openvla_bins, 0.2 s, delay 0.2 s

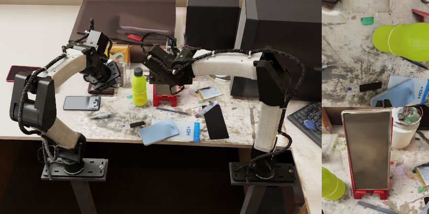R 32 -117 1226, -2 -15 99, 100 0 2, 94. L -156 -77 1260, 38 34 86, 86 -46 -19, 2. Camera 1019, 0 -69 -73

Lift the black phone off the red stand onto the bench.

124 129 129 128 128 128 255 130 129 129 127 129 127 5
